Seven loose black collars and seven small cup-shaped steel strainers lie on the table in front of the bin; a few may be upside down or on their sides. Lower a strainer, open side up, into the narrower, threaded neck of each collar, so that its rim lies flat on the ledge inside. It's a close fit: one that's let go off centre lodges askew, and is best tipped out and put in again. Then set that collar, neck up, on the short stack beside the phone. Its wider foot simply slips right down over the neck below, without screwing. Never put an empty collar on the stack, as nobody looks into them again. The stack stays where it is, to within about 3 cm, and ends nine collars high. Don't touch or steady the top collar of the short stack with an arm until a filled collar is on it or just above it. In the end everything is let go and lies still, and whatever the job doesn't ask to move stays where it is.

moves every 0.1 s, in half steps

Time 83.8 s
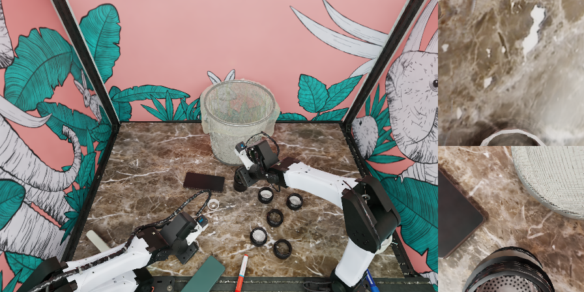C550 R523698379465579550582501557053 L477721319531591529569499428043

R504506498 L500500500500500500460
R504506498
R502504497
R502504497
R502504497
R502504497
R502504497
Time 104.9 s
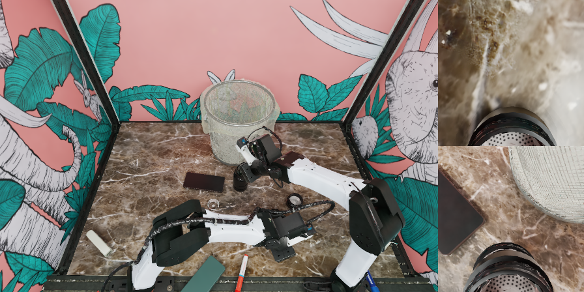C550 R524692379464579549581500558052 L556715315541591511526500403052

R496514502 L499498502499500502460
R498504499 L497498500499500502460
R500502497
R501504496
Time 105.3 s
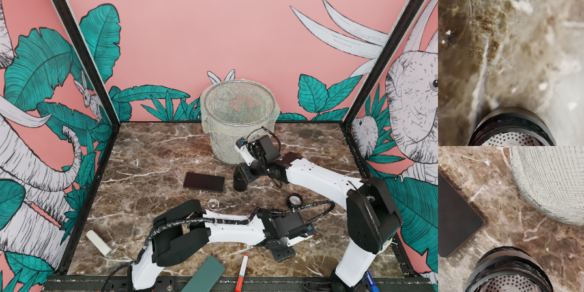C550 R523693380464579550581500559052 L556715315541591511526500403052

R502504497
R502504497
R502504497
R502504497
R502504497
R502504497
R502504497
R502504497
hold
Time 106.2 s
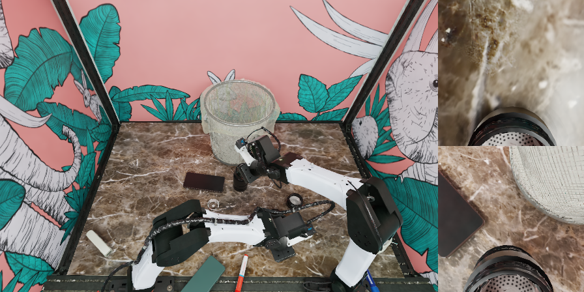C550 R523693380465579550581499558052 L556715315540591511526500403052

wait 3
R497502500
R492504504502500501490
R491506506
R492510507
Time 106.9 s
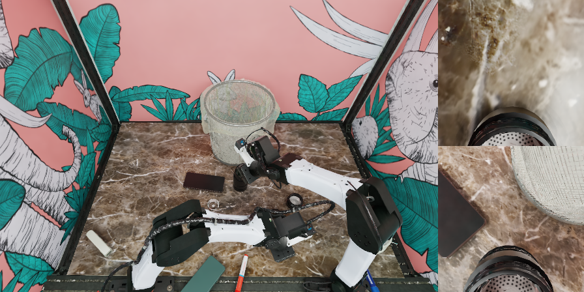C550 R523693380464579550581499559052 L556715315540591510526500403052

R493512510499502502490
R493514510
R494518508498502499490
R495518506
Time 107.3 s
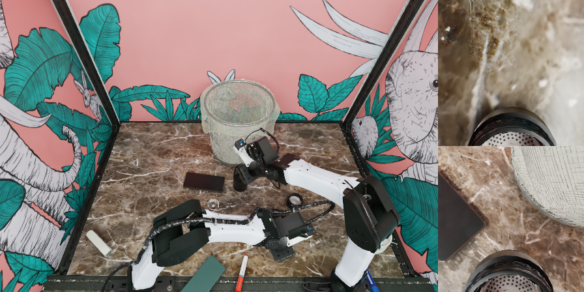C550 R522695380465579550581499559052 L556715315540591510526500403052

R498516503496502499490
R499512502
R499512502
R499512502
R499512502
R499512502
R499512502
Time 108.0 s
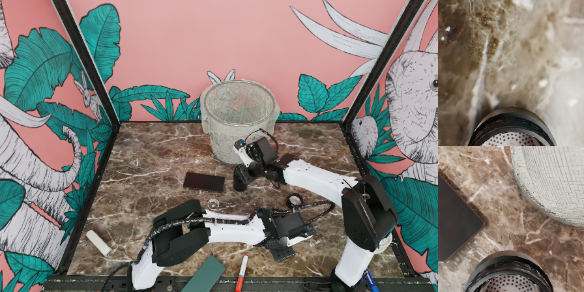C550 R522696380465579550581500558052 L556715315540591510526500403052

R499510502
R500510500
R500510500
R500510500
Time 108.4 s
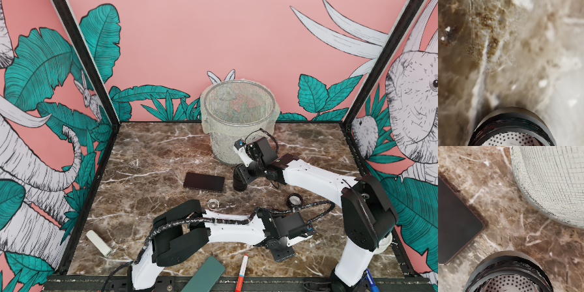C550 R522696381464579550582500558052 L556715315540591510526500403052

R501510498
R502510497
R504510495
R504510495
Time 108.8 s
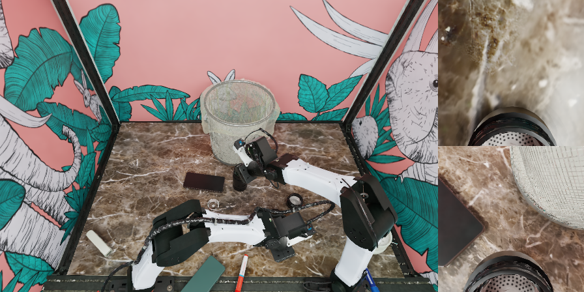C550 R522696381464579550582500558052 L556715315540591510526500403052

R504510495496498495517 L503500500
R505508496498498496517
R507492490498498496515
R508450489
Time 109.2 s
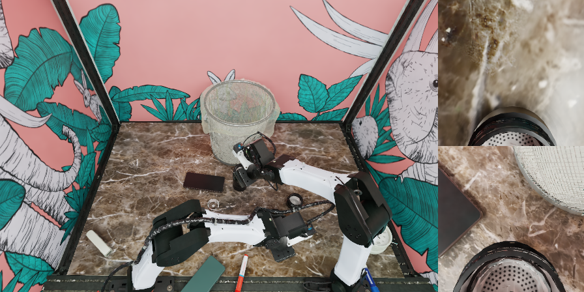C550 R523701380468583545582500558067 L556715315540591510526500403052

R534424481506494505500 L502486501
R561410471510488507500 L500470500
R601428458512478507500 L495428504
R632464449511472506500 L484394505501498498490
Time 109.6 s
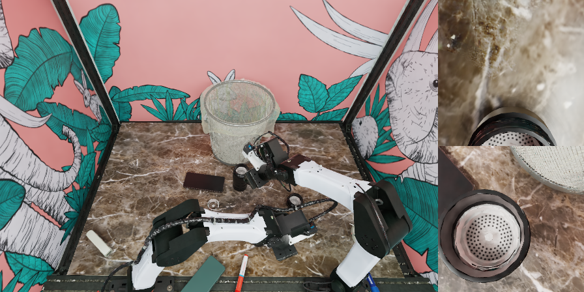C550 R531697375466583544580501560067 L556713315540591510526500403052

R643500441510464503500 L441386529502486497490
R637512442510456503500 L399390552504474491490
R628510445514452505500 L366410577504466491490
R622504446518448506500 L353436588505460494490
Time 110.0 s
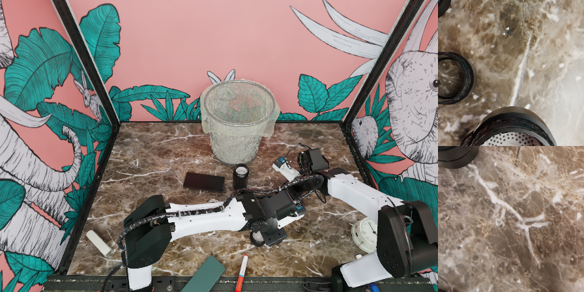C550 R562705365463585536573503569068 L544694323544588516537499407052

R609506444516448505500 L369448597505458494490
R597508442515448503500 L382452602505458494490
R549508461514454505500 L404448616508460493490
R508512476514462505500 L420448625508460493490
